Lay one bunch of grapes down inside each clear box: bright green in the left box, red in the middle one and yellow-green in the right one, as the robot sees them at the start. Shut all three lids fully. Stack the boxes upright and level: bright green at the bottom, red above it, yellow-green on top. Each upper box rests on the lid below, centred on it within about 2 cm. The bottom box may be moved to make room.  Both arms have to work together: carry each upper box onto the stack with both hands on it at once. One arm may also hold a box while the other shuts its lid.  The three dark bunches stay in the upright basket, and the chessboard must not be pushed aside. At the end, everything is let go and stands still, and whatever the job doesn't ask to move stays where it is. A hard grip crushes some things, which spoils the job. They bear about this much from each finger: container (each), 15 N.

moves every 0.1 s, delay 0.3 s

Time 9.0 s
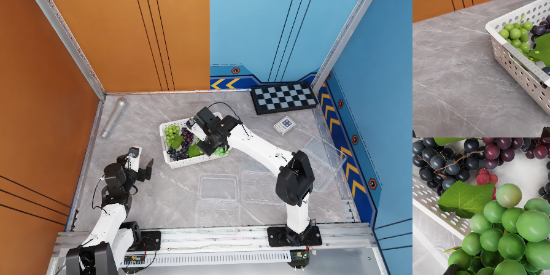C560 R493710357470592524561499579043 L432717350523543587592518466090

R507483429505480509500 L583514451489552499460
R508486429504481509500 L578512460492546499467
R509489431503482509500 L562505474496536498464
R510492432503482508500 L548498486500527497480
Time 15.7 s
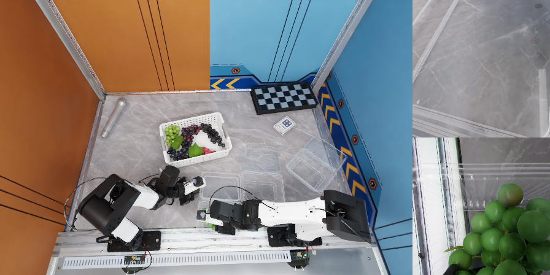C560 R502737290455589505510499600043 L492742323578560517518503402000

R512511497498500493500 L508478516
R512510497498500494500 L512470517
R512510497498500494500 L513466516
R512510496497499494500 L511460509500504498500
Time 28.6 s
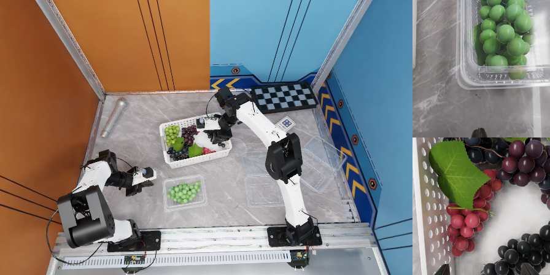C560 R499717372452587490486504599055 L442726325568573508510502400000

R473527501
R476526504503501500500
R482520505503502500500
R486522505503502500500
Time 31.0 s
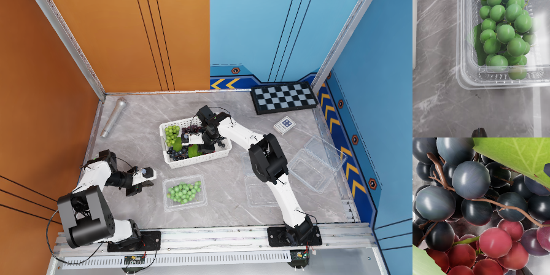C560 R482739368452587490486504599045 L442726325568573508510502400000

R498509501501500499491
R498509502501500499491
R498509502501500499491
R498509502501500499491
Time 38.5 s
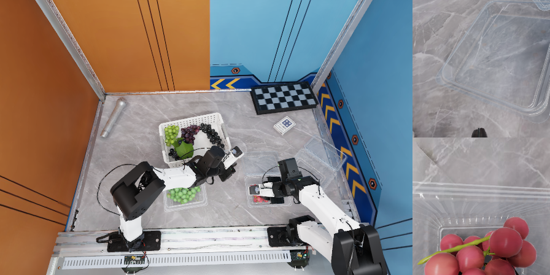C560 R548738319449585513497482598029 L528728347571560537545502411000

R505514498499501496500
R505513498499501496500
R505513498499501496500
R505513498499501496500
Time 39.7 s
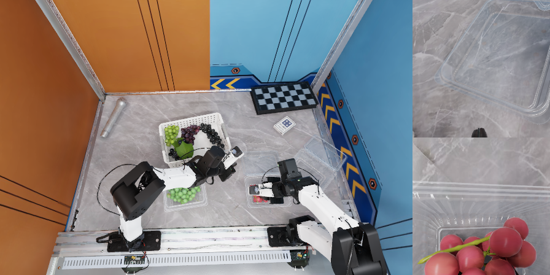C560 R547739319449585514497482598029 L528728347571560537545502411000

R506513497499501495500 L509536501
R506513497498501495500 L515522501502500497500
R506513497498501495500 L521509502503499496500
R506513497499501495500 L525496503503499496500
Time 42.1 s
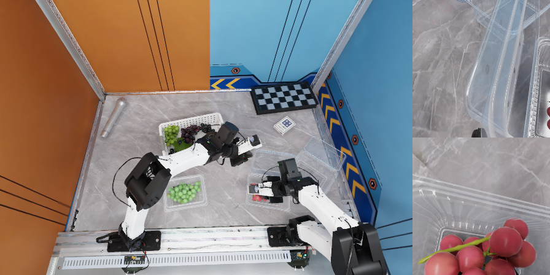C560 R547739320448584516498481598029 L544715351580560508508502400000

R507514492497500494500 L501479491501505496500
R507514492497500494500 L501481493501504496500
R507514492497500494500 L502486495501503497500
R507514492496500494500 L502492498
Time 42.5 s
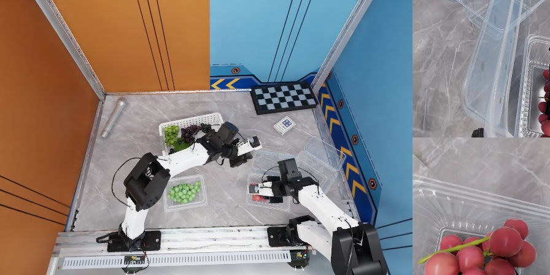C560 R547739320448584516498481598029 L543714348580560504505501400000

R507514492496500494500 L502497500
R507514492496500494500 L502498501
R507513492497500495500 L502498501
R507513493497500495500 L502498501
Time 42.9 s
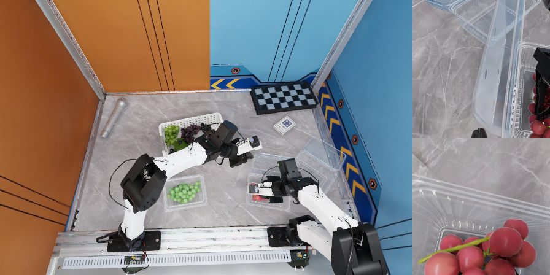C560 R547739320448584516498481598029 L543710347581558502502501400000

R507513492497500494500 L502498501
R507514492496500494500 L502498501
R507514492496500494500 L502498501
R507514492496500495500
R507513492497500495500
R507513492497500495500
R506513492497500495500
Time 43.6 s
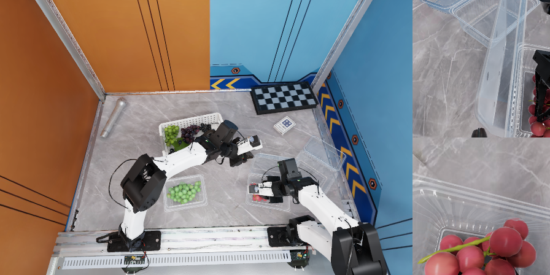C560 R547739320448584516498480598029 L543709347582558502501501400000

R505509495498500496500
R504505499500500497500
R503501503502500498516
R501497506503500499516
R501498505502500499511
R501500502 L499502500
R501492502501499499511 L498503501
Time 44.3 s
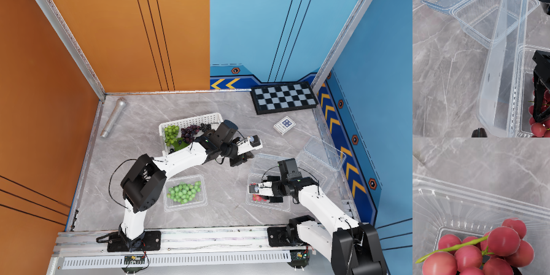C560 R547738321448584517499479598038 L544709347582557502501502400000

R501484502501499499511 L498503501
R502467501501500499508 L498504501
R504453501 L498504501
R508447499 L497504501
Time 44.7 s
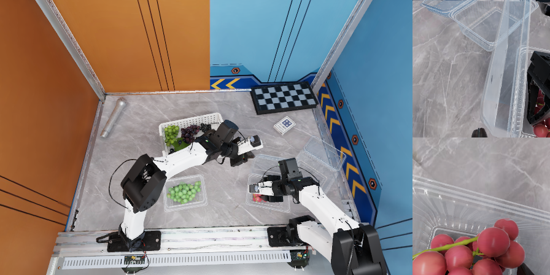C560 R547737321448584518498478598052 L544709347582557502501502400000

R511451493 L498504501
R526465481495511499500 L498504501
R540474472494522500500 L498504501
R552482467493534500500 L485504505
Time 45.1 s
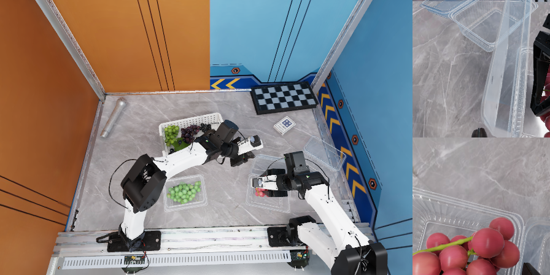C560 R549722324448582523500473596056 L544709347582557502501502400000

R554485466492540501500 L473503508
R549489473482544505500 L452505509500500501514
R543492479473546510500 L434502512500501501507
R537494488464547514500 L449505487501507503524
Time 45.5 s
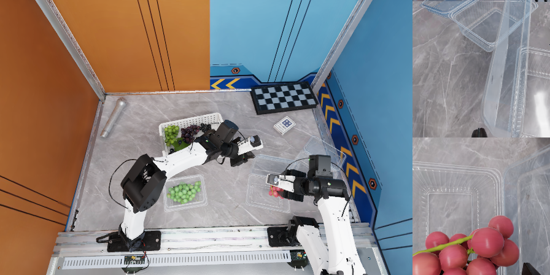C560 R564713320458583537528473592056 L543709347582557502501502400000

R536497493458551516500 L472511460501513505517
R537498500456556515500 L495520435501518508534
R538497503455559513500 L505527424499520510523
R533494525463554502500 L504524438500516509524
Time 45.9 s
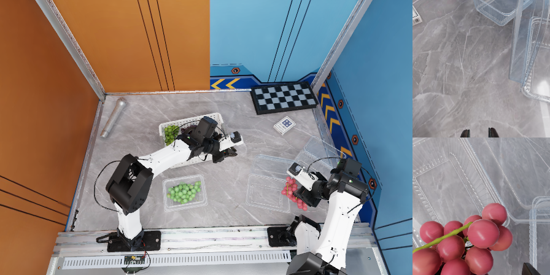C560 R579709318467588534571499571056 L526711351581559504503503400020

R528491544471547492500 L499519454500511508512
R519490560479537483500 L495512476501505506506
R517492568484533478500 L493507490501501504500
R501497563488529477508 L492504497501500503500
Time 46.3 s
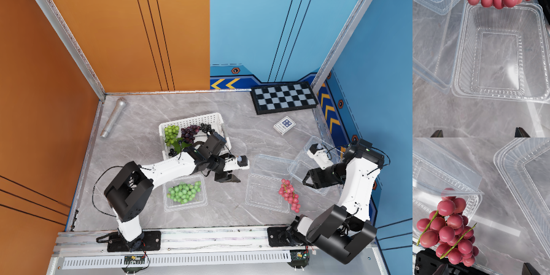C560 R590708326468594513594529521056 L530717329575564487482501402057

R486501556491525478508 L492504498
R468505536494519484511 L493503498
R459507523497515488508 L493503497
R454509513498512491511 L494503498
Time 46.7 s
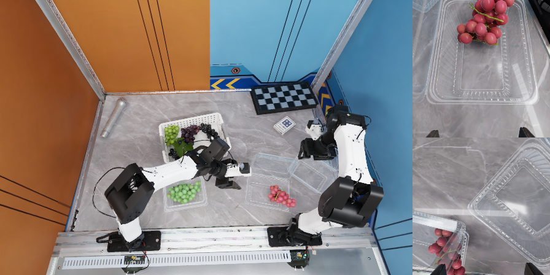C560 R590706348486599504599514495062 L530718325574566485479502402060

R451510513499509493507 L495503498
R459510513500508494508 L498502499
R468508514501507495505
R485505512502507495500
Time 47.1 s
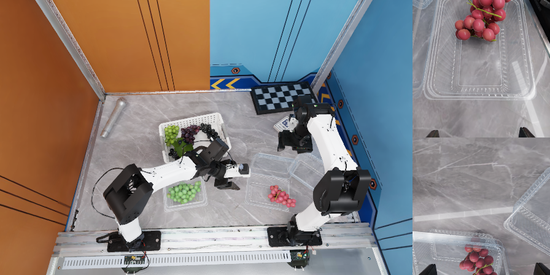C560 R573707353494600501599506486076 L529719324573567485479502402060

R496503511502505495500
R502502509502504495500
R503502508502502495500
R503502508502501495500
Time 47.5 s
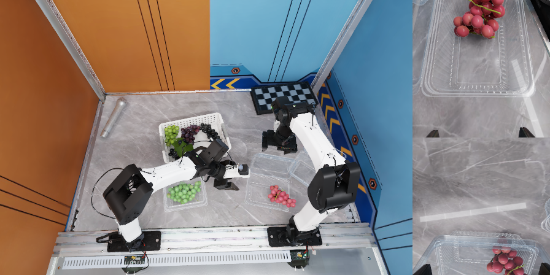C560 R562709354495600500598505483082 L528719324572568485479501402060

R503503508502501495500
R503502507502500496500
R502502505501500497500
R502500503
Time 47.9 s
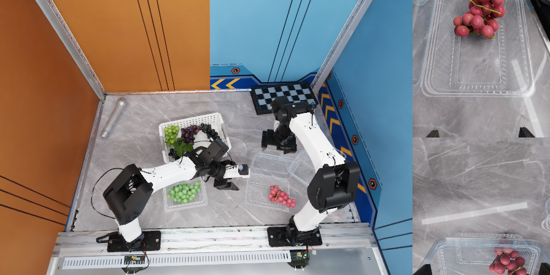C560 R562709355496600500598504480082 L528719324572568485479501402060

hold
hold
hold
hold
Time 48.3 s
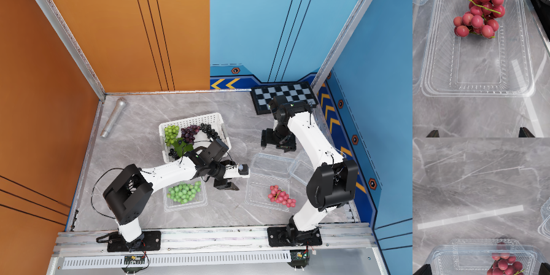C560 R563710357499600502598501480082 L528719324572568485479501402060

L512499497
L524499493
L536499491
L546501489
L545507491
L544510494500499504505
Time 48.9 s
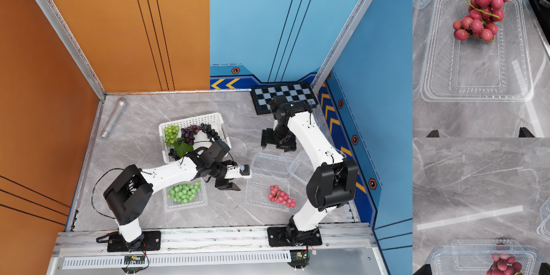C560 R563710357500600502598501480082 L531718323572568485478502402060

L545510495500500506505
L541510496501501507500
L534515494500503510507
L526520494500504512507
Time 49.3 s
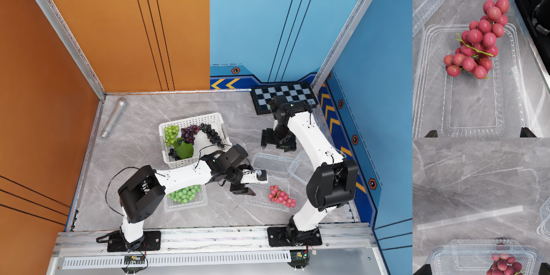C560 R563710357500600502598501480082 L546717319572568484476504403063

L522521495500504513500
L516523495500504513500
L509522495500504511500
L506522496500504510505
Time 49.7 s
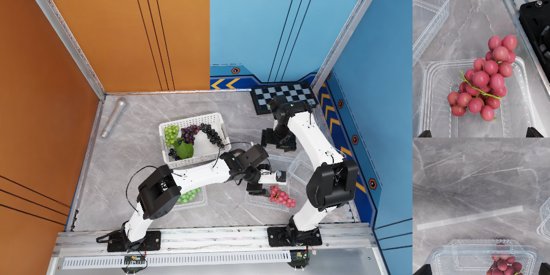C560 R563710357500600502598501480082 L559716318569570483471505404071

L504521496500504510505
L506520497500503509500
L506520496500503508500
L505521495500503508500
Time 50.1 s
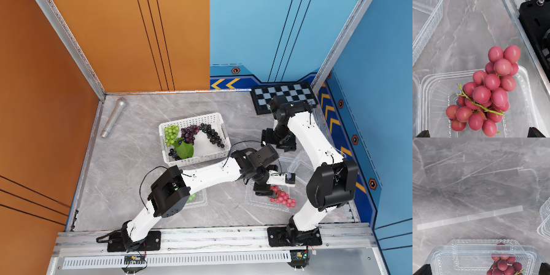C560 R563710357499600502598501480082 L564717317564575481468504405074

L505521496500503508500
L505520496500503508500
L502520497500502507500
L499520497499502506500
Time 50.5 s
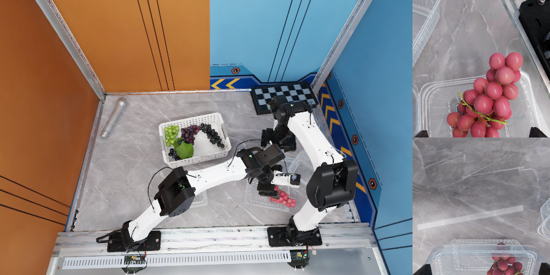C560 R563710357499600502598501480082 L567717317560577480465503406076

L497519497499501505500
L499518498499501504500
L500518499499501504500
L500517499499501504500
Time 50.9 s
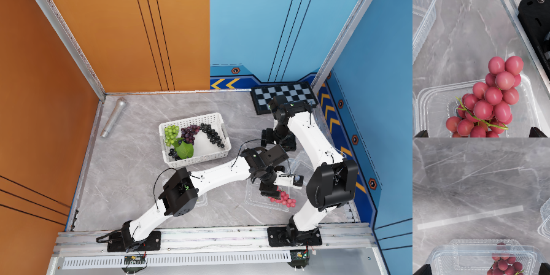C560 R563710357499600502598501480082 L568718316558579479463503407076

L500516499500501503500
L499510499
L500503499
hold
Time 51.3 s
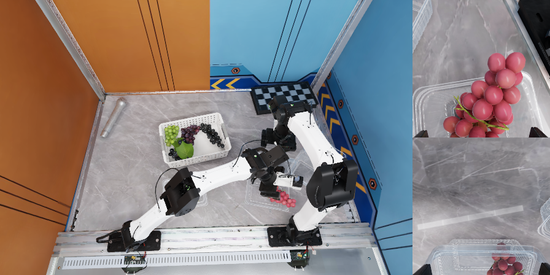C560 R563710357499600502598501480082 L568721316556580478463501407076

hold
hold
hold
hold
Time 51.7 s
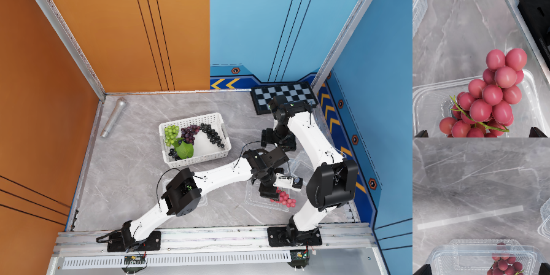C560 R563710357499600502598501480082 L568722316555581478462501408076

hold
L501498500
L501497501
L500497500
L505505496
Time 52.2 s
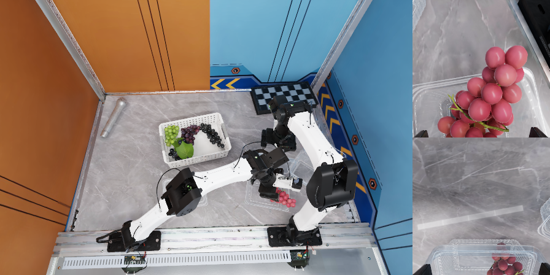C560 R563710357499600502598501480082 L568723316554581478462501408076

L509510493
L509511493
L509516494
L507519496
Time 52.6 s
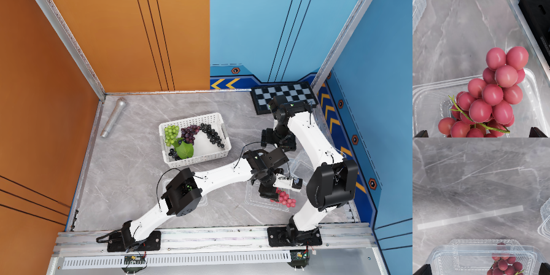C560 R563710357499600502598501480082 L568723315555581479462502408076

L506519499498498502500
L506517499498497502500
L505513499498498501500
L506510499
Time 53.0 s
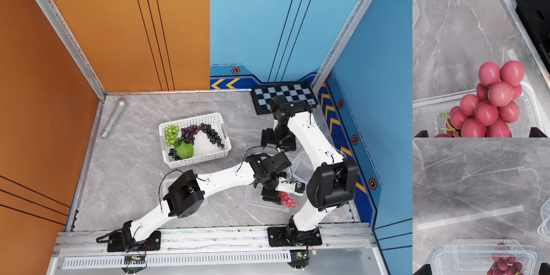C560 R563710357499600502598501480082 L571726313556580478460503408076

L506509500
L506511500
L505512499
L503510499
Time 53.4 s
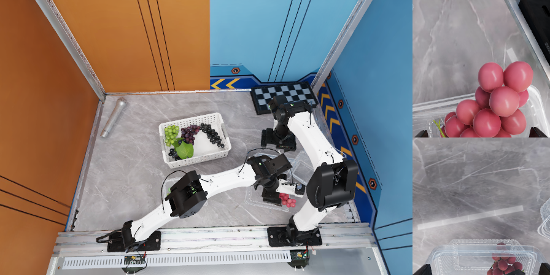C560 R563710357499600502598501480082 L572729313555581478461502408076

L503506499
L502504500499498501495
L502504501499498501495
L502504501499498501492
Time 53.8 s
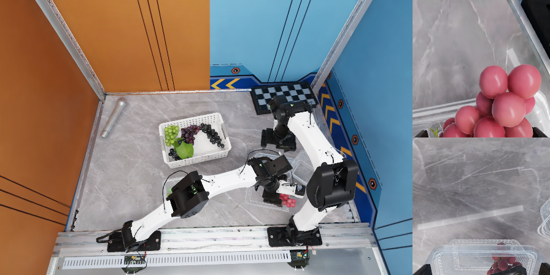C560 R563710357499600502598501480082 L573731312555580478461502408076

L502503500499499501492
L502501500500499500492
L501498500500500500492
L500497501500500500492
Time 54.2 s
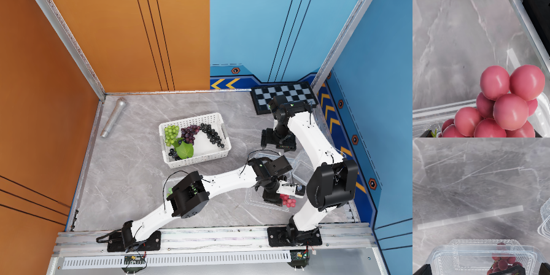C560 R563710357499600502598501480082 L573732312555581478462501408067

L500497501500500500492
L499498501500500500492
L499500500500500500492
L499501500500500500492
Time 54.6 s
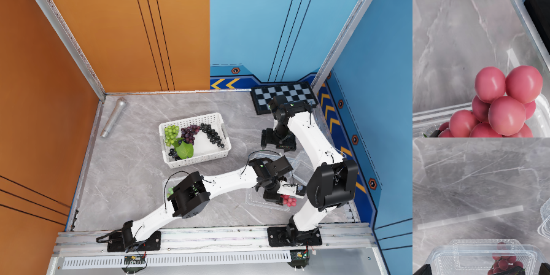C560 R563710357499600502598501480082 L573732312555581478462501407055

L499501500500500500492
L499501500500500500492
L499501500500500500495
L499501500500500500495
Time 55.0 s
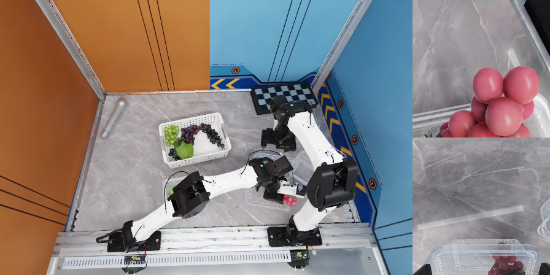C560 R563710357499600502598501480082 L574732312555581479462501407048

L499501499500500500506
hold
hold
hold
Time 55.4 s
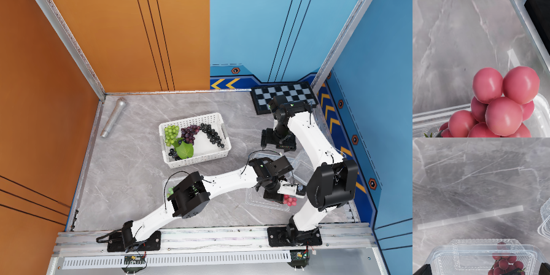C560 R563710357499600502598501480082 L574732312555581479462501407048

L498499500
L498499500
L498499500
L498499499
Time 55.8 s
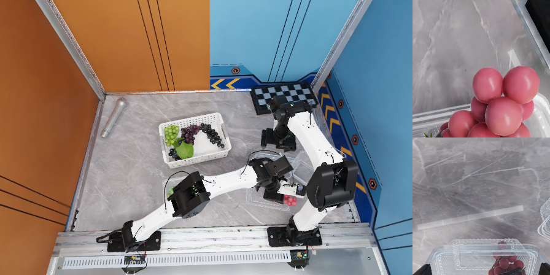C560 R563710357499600502598501480082 L574732313556580479462502407048

L498499499
L498499499
L498500499
L498500499
L498500500
L498500500
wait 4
L498493500
L498486500
L490485503502497505500
L484485506505494508500
L479488511508491510500
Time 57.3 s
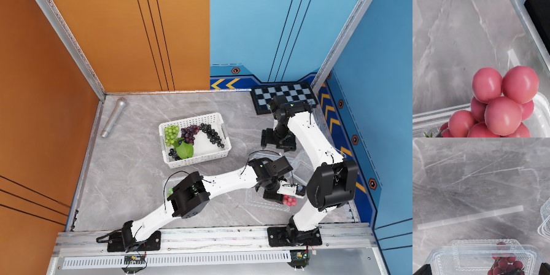C560 R563710357499600502598501480082 L573732312555581478462501407048

L478489514510489511500
L487489512508491506500
L493492510509492505500
L496495509509492504500
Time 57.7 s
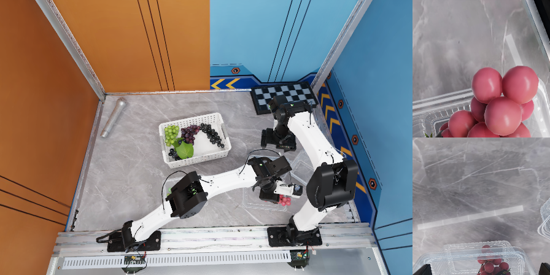C560 R563710357499600502598501480082 L566732313545588483467498406048

L500494508508493502500
L503495508507494501500
L505496508507494500500
L505498508507494500500
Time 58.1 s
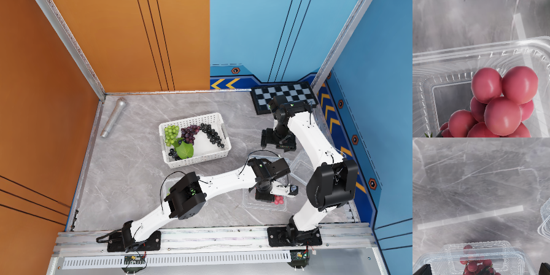C560 R563710357499600502598501480082 L560734314535593491474500403047

L506498508506495500500
L506500507505495500500
L505502508505495501500
L506504508505495501500
